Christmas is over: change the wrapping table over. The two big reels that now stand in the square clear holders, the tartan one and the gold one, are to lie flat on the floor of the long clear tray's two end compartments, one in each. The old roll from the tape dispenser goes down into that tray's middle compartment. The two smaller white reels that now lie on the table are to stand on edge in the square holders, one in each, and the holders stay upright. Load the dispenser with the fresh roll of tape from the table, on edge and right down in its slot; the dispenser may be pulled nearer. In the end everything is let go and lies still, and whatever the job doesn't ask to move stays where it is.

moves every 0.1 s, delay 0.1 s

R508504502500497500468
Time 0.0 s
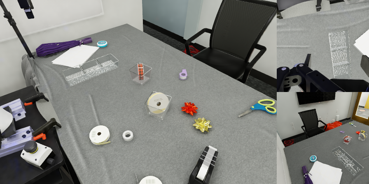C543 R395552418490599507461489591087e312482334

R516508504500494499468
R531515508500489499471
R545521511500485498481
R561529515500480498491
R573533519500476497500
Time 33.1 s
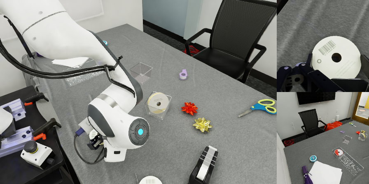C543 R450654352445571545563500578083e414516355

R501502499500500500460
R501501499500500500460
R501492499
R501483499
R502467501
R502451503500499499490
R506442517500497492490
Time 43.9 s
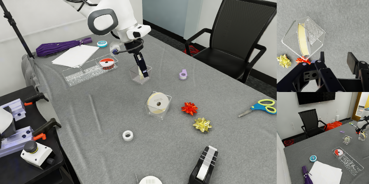C543 R503618404524594478480527594045e383503406

R533500468488493514500
R531504476490493510500
R529506482491494507500
R525506490493495504500
R522505496495495502500
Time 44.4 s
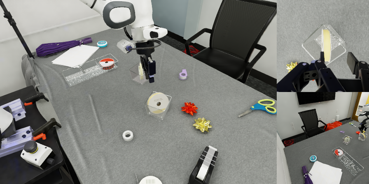C543 R507617393510595470472532591045e391507402

R520504500496496500500
R518503501497496499500
R517502500498496499500
R517502500498496499500
R515501499498497499500
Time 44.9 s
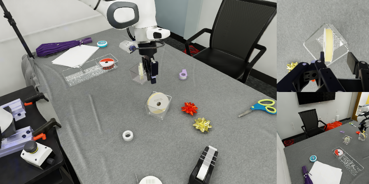C543 R509618393510594468470533589045e393510403

R512501500
R507500501
R502500502
R499499502
R498499501
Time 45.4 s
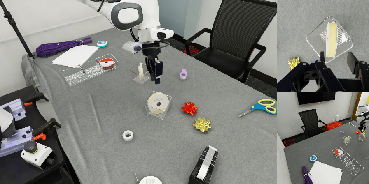C543 R513619393511594467469535588045e395512402

R498499500
R498499500
R498499500
R498499500
R498499500
R498499500
R498499500
R503510498502499499500
R508520497503497499500
R509530493503498499500
R510536489503499498500
R509538488502500498500
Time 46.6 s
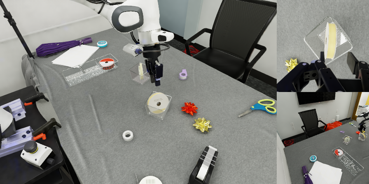C543 R513623391510594468467534588045e397514401

R508537489
R505531491501502498500
R503526493500502498500
R504517496501502498500
R506511500501502497500
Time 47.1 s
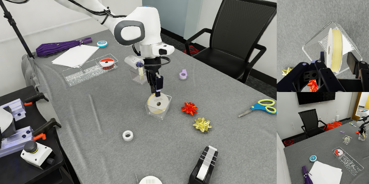C543 R512633387509594466468535588045e400518401

R507507501502502497500
R508505502502502496500
R508505502502502496500
R507505502502502496500
R506505501502502497500
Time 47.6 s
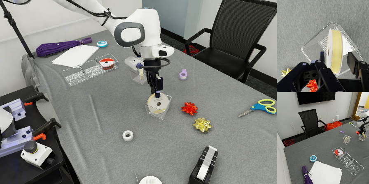C543 R513634387510594467469534589045e400519402

R503505500
R502504500
hold
hold
hold
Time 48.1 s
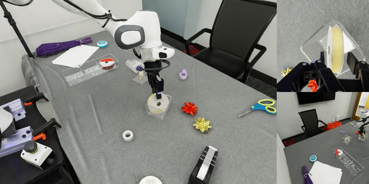C543 R514635387511594468471534589045e401520402

hold
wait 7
R499499499500500501460
R499499500500500501460
R499499500500500501460
R498499500500500501468
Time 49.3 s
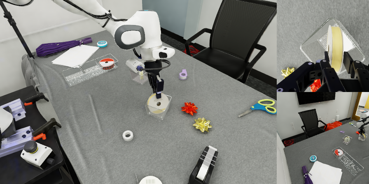C543 R515635387511594468471534589022e401520402

R498499500500500501478
R498500500500499501480
R498500500500499501480
R498499500500500501480
R498491500
R498482500
R499465499
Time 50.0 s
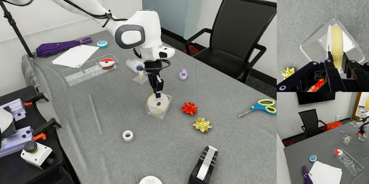C543 R514634388511594468471534590020e400518401

R499451498
R496435498
R492425498500499501490
R468436511505497505490
R445451523511496508490
